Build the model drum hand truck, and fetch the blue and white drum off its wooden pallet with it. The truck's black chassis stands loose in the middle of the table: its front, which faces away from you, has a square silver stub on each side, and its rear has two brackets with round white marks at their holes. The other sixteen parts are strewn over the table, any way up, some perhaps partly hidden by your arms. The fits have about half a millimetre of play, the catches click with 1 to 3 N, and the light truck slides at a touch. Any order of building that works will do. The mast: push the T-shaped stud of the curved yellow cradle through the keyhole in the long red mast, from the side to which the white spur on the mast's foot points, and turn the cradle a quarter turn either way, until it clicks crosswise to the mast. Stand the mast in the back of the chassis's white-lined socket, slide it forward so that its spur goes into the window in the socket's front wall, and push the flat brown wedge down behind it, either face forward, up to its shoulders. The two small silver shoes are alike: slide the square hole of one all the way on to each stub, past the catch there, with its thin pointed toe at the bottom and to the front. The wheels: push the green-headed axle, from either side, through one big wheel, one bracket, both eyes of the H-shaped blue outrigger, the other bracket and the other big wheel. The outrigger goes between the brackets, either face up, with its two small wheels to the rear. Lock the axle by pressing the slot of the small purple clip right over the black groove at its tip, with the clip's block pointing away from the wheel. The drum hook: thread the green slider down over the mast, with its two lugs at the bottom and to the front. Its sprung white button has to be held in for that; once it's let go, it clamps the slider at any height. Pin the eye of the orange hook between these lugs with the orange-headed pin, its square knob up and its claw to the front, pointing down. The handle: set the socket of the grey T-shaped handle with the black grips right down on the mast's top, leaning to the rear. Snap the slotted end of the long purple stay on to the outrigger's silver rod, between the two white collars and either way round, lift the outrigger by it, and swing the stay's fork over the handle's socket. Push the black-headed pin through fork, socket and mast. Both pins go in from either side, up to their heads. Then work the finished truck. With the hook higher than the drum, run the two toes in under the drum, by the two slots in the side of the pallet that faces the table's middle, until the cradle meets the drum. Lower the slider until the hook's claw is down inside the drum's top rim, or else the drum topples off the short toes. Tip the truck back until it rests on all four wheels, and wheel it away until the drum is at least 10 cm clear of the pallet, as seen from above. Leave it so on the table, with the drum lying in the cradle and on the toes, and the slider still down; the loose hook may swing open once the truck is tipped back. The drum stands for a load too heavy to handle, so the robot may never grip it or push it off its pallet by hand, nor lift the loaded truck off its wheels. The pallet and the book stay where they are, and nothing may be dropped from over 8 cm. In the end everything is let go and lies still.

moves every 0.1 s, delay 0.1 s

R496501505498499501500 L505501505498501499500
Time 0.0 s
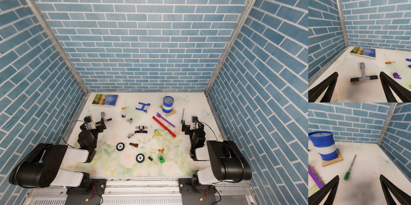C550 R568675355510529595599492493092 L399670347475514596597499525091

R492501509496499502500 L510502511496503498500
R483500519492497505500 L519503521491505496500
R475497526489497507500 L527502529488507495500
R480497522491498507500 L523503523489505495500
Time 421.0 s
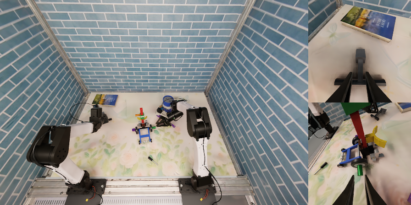C550 R504686354420553471489534593023 L399692364475571566592497538029

L501512507
L502510507
L502510508
L502509507501503500500
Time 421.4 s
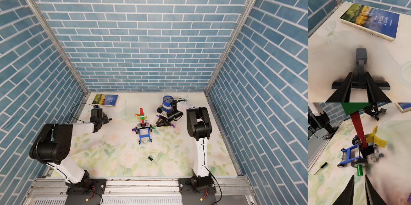C550 R504686354420553471489534594023 L399694365475571566592497539029

L502508506500503500500
L503506505500503500500
L504506505500503500500
L504506504500503500500
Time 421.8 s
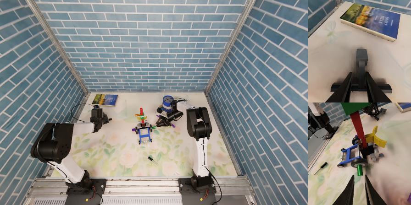C550 R504686354420553471489534594023 L398694365475570566592497538029

L504507504500503500500
L504505503
L503503502
L502500502
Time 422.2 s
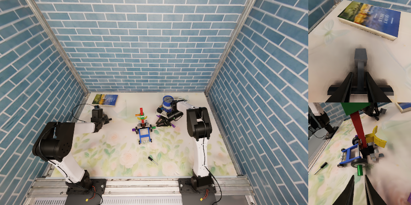C550 R504686354420553471489533594023 L399696366476570567593497537029

L502500501
hold
L501501500500500500470
L500501500500500500470
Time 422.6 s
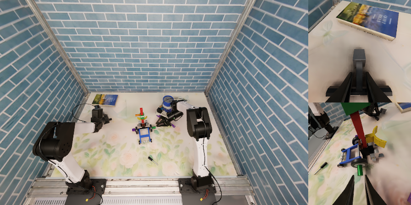C550 R504686354420553471489533594023 L399696366476570567593497536012

L500501499500500500488
L500500499500500500489
L500501499500500500489
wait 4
R498500496502499498500 L501496499
R496500493504498496500 L502492499
R494500485508496492500 L507485499499501498490
R491503476511495488500 L511478499499501496490
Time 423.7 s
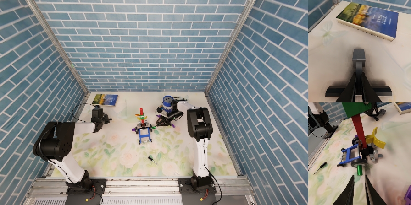C550 R504684354422556474489529595023 L399696366477570567593497536011

R489506471514494485500 L522475499499503491490
R490508473516495484500 L533475500499504487490
R494509479519498483500 L543479498498505483490
R497510482520500483500 L547484494496505480490
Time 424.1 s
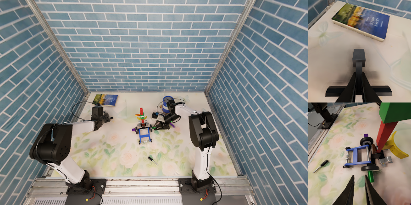C550 R500681342433572480484512598023 L408690367488574567594487531011

R499510484522503485500 L547486490495505479490
R499508488523504486500 L547484488494504478490
R500507491524506488500 L548481487493504478490
R500504495525508490500 L548479486493504478490
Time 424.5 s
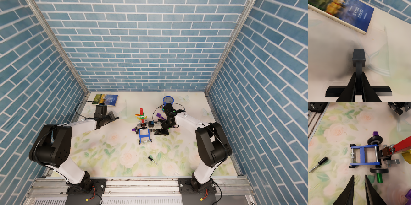C550 R499680334442581496484494599023 L419689365503578563592473528011

R501503498525510493500 L548478483492503478490
R500502502526511495500 L547479480491503478490
R492503512526513498505 L546478478489503479490
R485504521526514501505 L545477476488503479490
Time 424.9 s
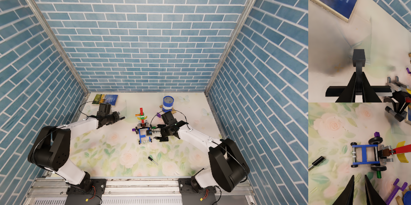C550 R499679329447583519489471595025 L433686361522580556587458527011

R476503530526516504505 L544475474487503480490
R472501535526517508500 L543475471487503480490
R469494534526518512500 L541474468486502481490
R469493531524518514500 L540474466485502481490
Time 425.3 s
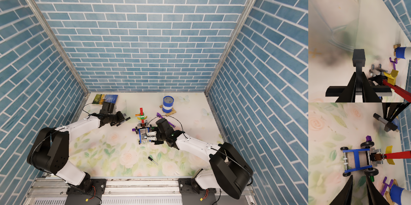C550 R490679334447572546502448585029 L446680354540580544578445530012

R472488525523518517505 L538472465484502482490
R474483521522518520505 L537470464483502482490
R479478515520518522505 L536469462482502483490
R481474511519518524500 L534469460482502484490
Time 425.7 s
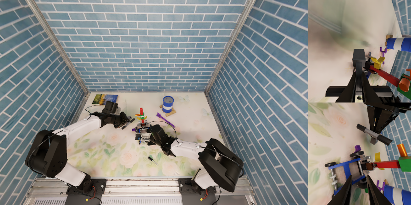C550 R483677335445556561518436575035 L456675347552579533570439536012

R486472506516517526500 L531470459481502485490
R491473504514515525500 L527471461482502487490
R497477503511513522500 L521474467485502489490
R499479503509512520500 L517476471487501491490
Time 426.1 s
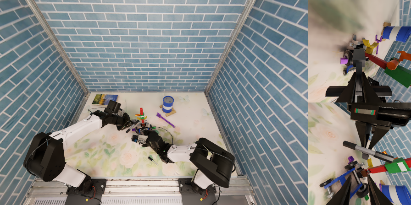C550 R479671334443537573538433564036 L464670339562576521564436543012

R501483501507510518500 L513478473488501492490
R502487499506509515500 L512478476490501493490
R503491499504508513500 L510479478491501493490
R503493499504507511500 L509480481493501494490
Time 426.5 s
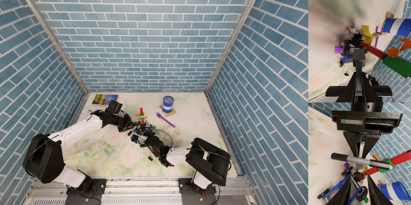C550 R478666333443526578550435558036 L468667334566574514561437549012

R504496500503506509500 L507481483494501495490
R505498499502505508505 L507481484494501496490
R505499498502505508505 L507481484495501496490
R504499497502505508500 L507481484495501495490
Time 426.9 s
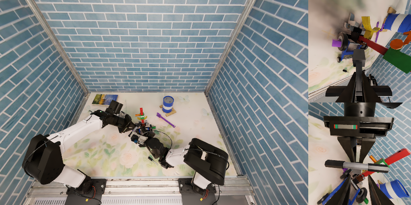C550 R478664333444520580557438554040 L469665332568573510559438551012

R504501497502504506500 L506482484495501496490
R504502499501504505500 L504484487496501497490
R505503500501503504500 L503485488497501497490
R505504500501503503500 L502486490498501497490
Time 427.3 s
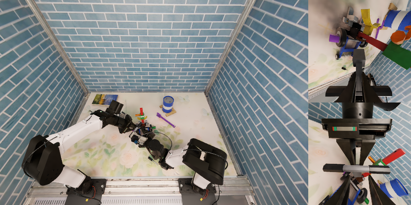C550 R478663332444517581559439553040 L470664331569572509558438552012

R504505500500503502500 L502486490498501498490
R504506500500503502500 L502486491498501498490
R503505500 L501486491498501498490
R502501500 L502488492
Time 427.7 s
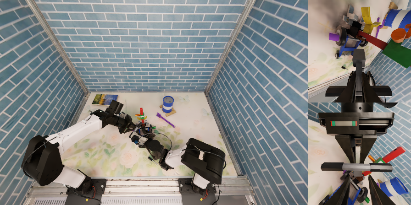C550 R479665332446518582560440552040 L470663330569572508558438553012

R501497500 L501492494
R500496500 L501498496
R500498500
hold
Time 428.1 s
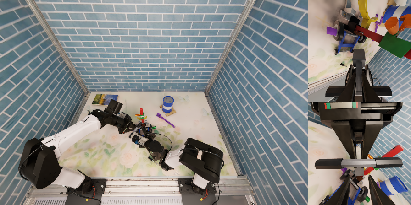C550 R479664332446515583562441551040 L471661328570571507558438553012

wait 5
R498501502
R497501506
R493502510500499499500
R490502512
R489500513
